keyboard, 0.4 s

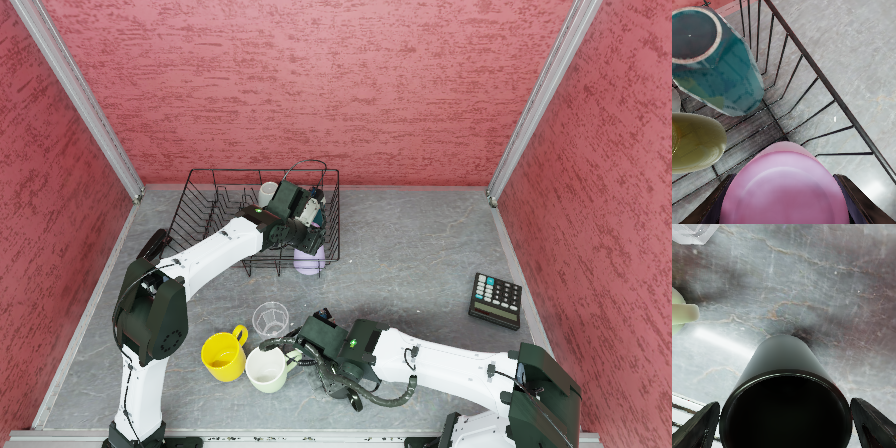R 15 790 254, -10 97 24, 89 -2 45, 98. L -61 748 569, 32 80 51, 85 -1 -52, 67. Camera 879, 1 78 63, 100 -1 0

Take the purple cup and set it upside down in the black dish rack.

R> f7 L> f6 x41
